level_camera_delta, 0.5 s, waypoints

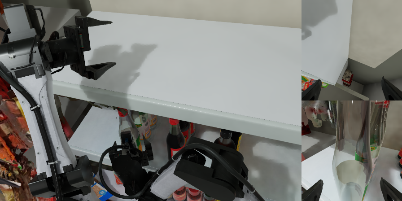R -151 748 552, -14 13 98, 99 0 15, 91. L -139 355 549, 77 27 58, 4 -93 37, 91. Camera 867, -8 71 70, 99 11 0

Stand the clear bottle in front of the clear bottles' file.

R520503460498495496501 L500500500500500500501
